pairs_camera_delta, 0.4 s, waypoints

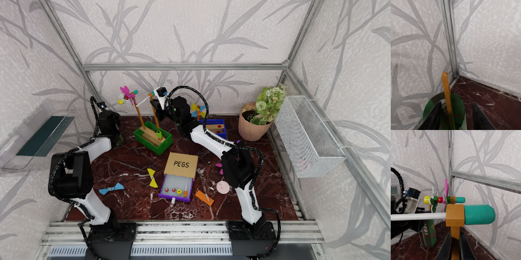R -197 -130 779, -80 -49 35, 60 -62 51, 8. L -477 -74 904, -52 -48 71, 85 -34 40, 36. Camera 878, 0 -65 -76

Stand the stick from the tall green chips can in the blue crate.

R: position x=+0 y=+0 z=+0 rotation rx=+0.3 ry=-0.2 rz=+0.2 grip=-8 | L: position x=-14 y=-4 z=-4 rotation rx=+1.3 ry=-2.0 rz=-2.4 grip=+1
